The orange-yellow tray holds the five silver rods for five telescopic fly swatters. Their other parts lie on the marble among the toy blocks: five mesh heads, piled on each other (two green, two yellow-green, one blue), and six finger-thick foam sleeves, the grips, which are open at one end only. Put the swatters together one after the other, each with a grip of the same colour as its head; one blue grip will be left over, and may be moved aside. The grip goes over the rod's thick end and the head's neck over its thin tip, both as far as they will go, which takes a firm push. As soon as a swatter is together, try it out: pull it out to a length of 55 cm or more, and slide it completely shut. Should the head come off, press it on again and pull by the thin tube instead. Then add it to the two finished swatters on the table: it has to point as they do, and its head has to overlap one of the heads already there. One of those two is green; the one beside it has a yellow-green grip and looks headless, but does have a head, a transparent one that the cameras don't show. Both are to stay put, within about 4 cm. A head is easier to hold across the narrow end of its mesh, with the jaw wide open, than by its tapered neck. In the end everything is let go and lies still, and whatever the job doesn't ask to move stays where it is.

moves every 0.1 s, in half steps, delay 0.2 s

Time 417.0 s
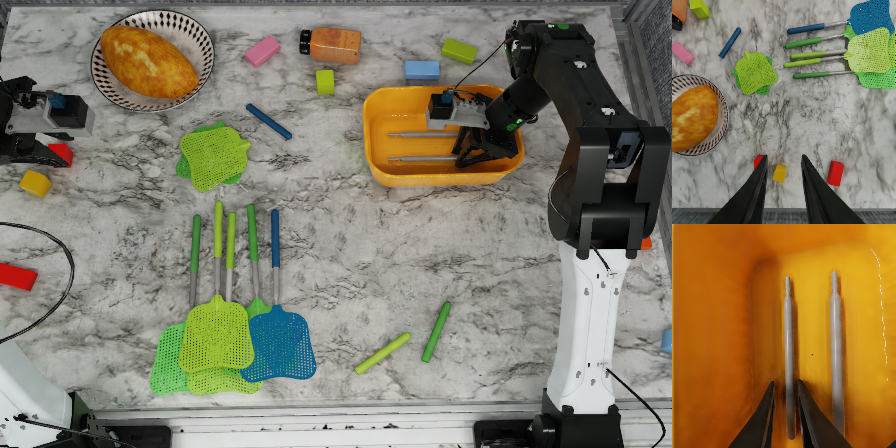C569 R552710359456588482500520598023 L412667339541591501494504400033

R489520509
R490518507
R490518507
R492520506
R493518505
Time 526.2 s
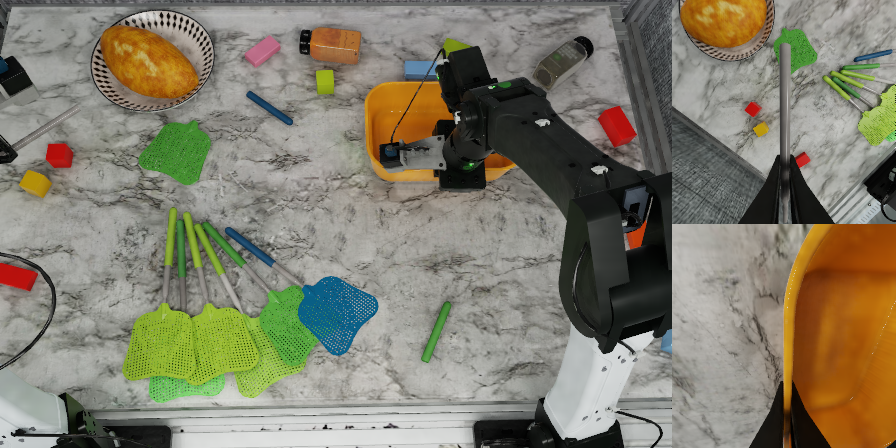C569 R545702349496599514498486599004 L395664336527594519564497423008

R500500497499500499516
R503498506
R503496508
R505496510
R505496510
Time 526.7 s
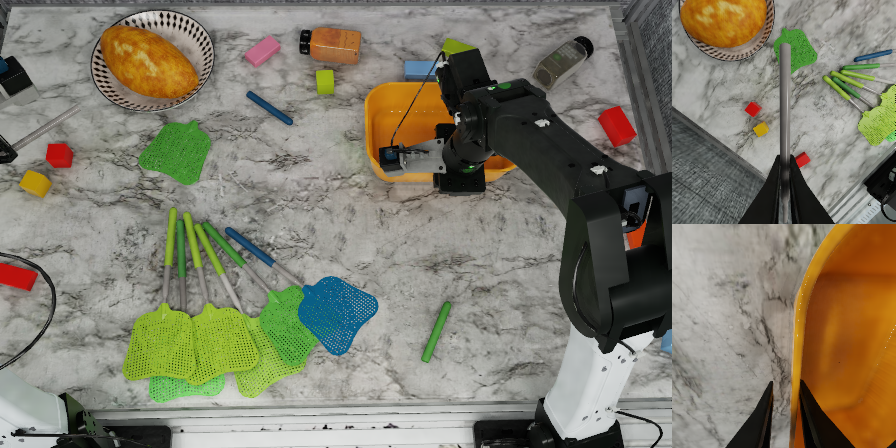C569 R545703347495599512498488599025 L395664336527594519564497423008

R505496510
R505486507
R503474506
R503448500
R501422496
R481412479503508503500
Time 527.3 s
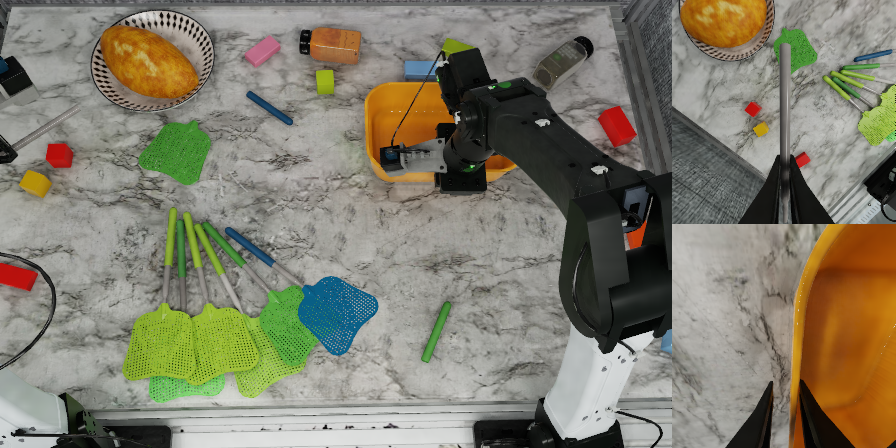C569 R545702347496599511498489599025 L395664336527594519564497423008

R458412463502516504500
R413438435496532507500
R377462415492544509500
R356480405489556512500
R355486404489566512500
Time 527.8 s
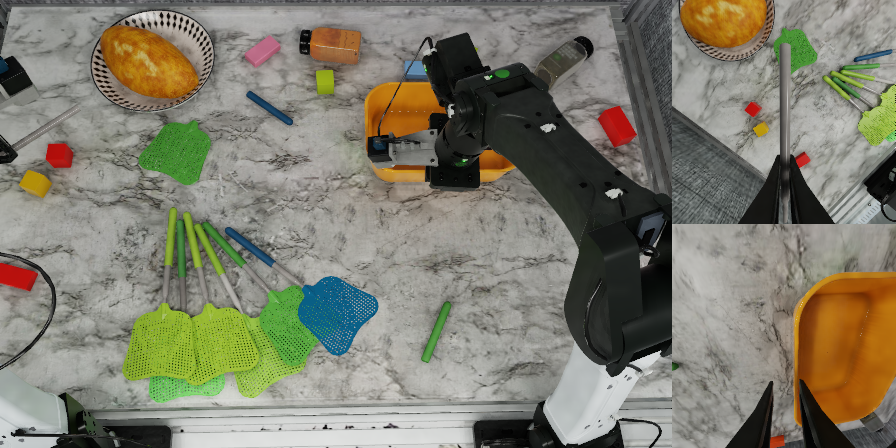C569 R534689340495599512505488599025 L395664336527594519564497423008

R361488406491574513500
R362488413492576514500
R373500428495572514500
R383516441496566513500
R404546457496556510500
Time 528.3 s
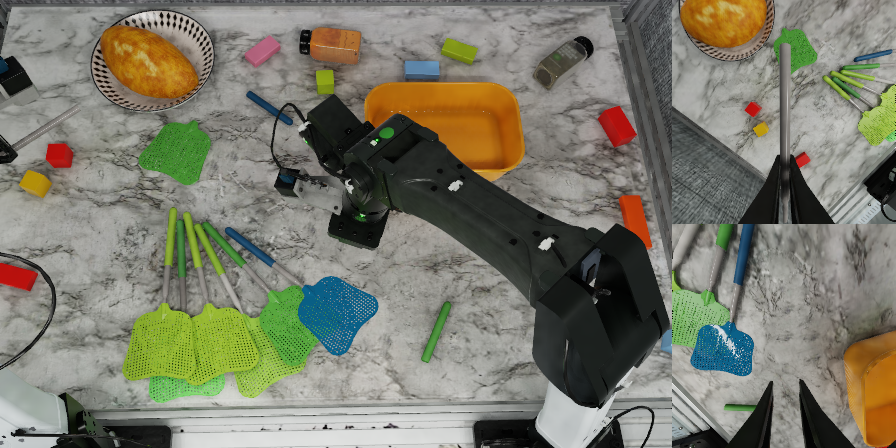C569 R504688318491599508536496593025 L395664336527594519564497423008

R417564466496546507500
R434556483500536506500
R452546490503528506500
R470528503503520506500
R483520506503514503500
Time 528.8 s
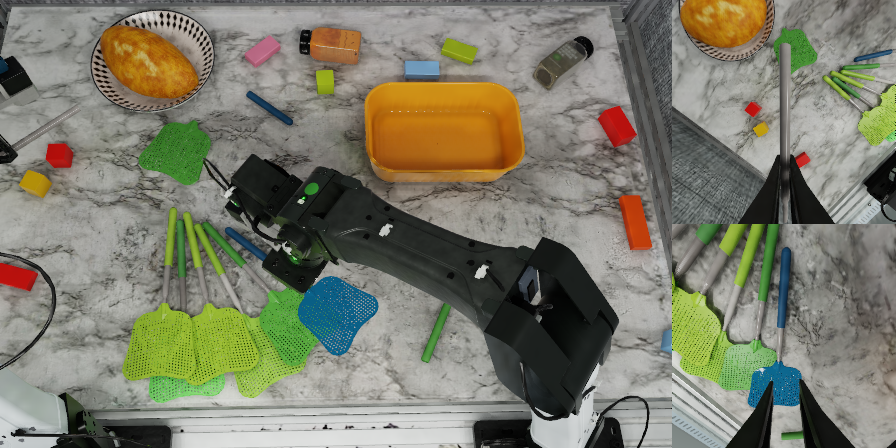C569 R489696308490599507556500583025 L395664336527594519564497423008

R493518507501510501500
R496518504501506499500
R496518504
R496518504
R497516503
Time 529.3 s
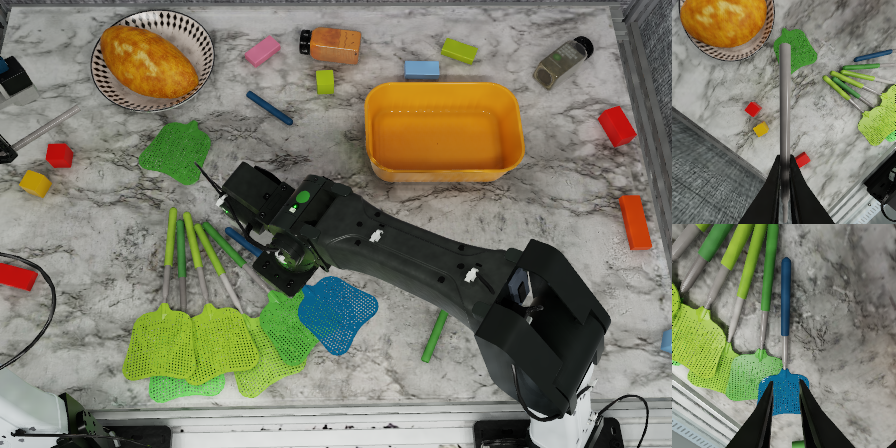C569 R487696309488599508560500580025 L395664336527594519564497423008

R499510501
hold
hold
hold
hold
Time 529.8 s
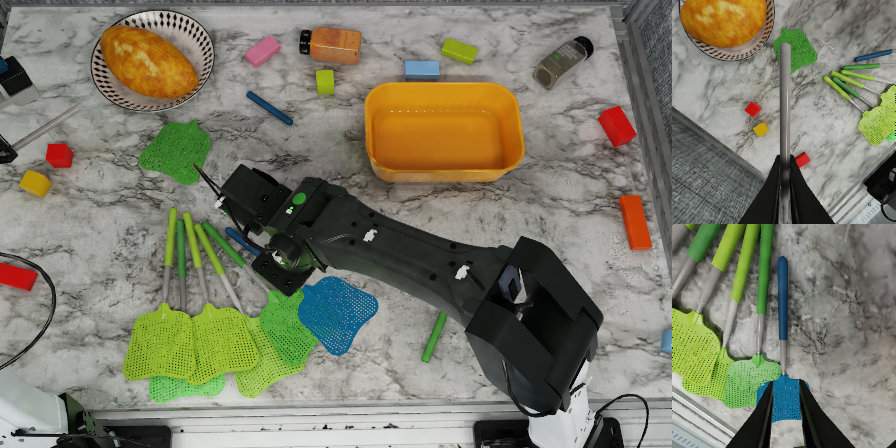C569 R486698309489599509561500580025 L395664336527594519564497423008

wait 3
R494510503
R490522505
R483546509500502500500
R479564511500504500500
R483564509
R488552508
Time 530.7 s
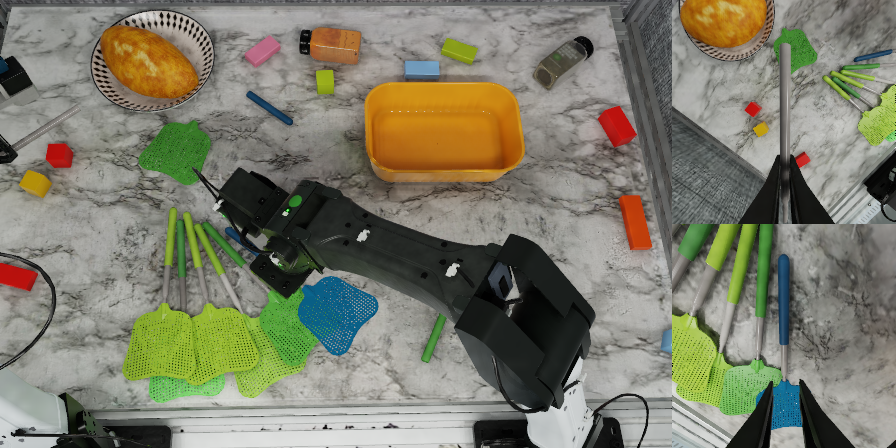C569 R485704310489599509561500579025 L395664336527594519564497423008

R490532507
R489518509
R492510506
R494508503
R499506501
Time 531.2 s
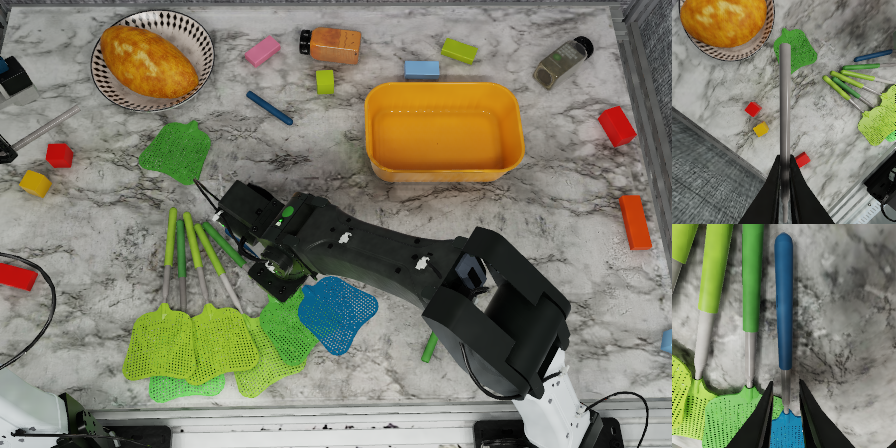C569 R484711311489599509562500579025 L395664336527594519564497423008

R500506500
R500506500
R500506500
R500506500
hold
hold
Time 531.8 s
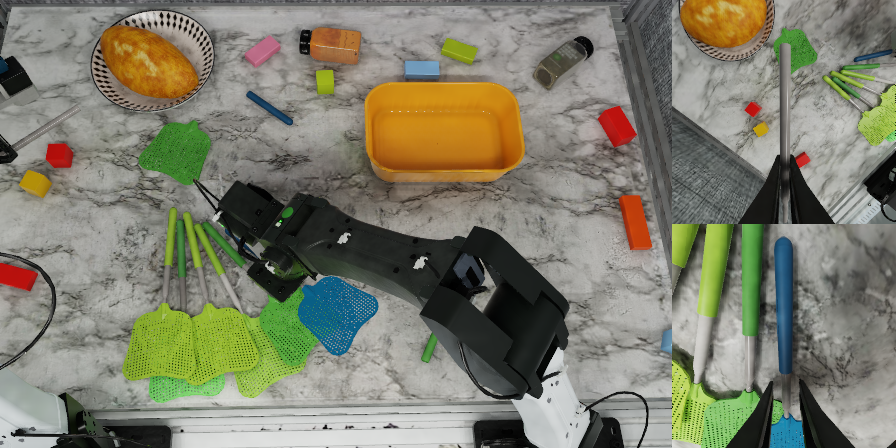C569 R484711311489599509562500579025 L395664336527594519564497423008

hold
R500502500500500500475
R500502500500500500475
R501502501500500500491
R501502501500500500492
R501502501500500500492
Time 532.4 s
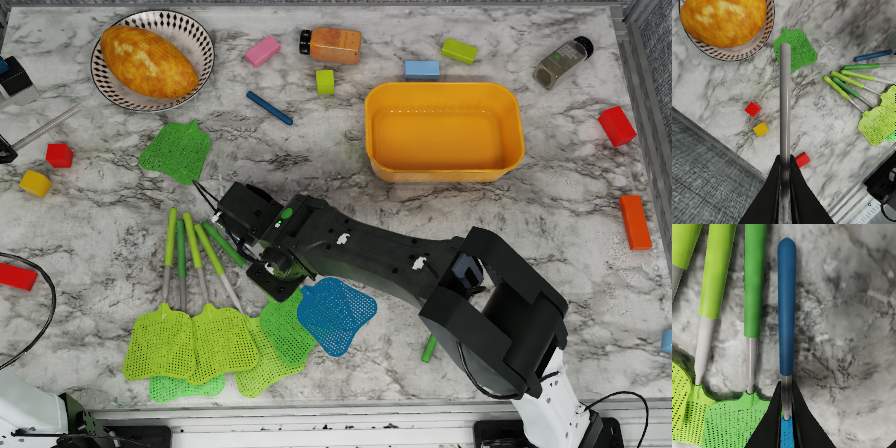C569 R483711311489599509562500579009 L395664336527594519564497423008

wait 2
R503502500
R503502500
R503502500
R503498500
R503492500
R506486503499508499492
R506478505500514500492
R513478512500532500492
R520476516500548500492
R525476520500562500492
R529476524500570500492
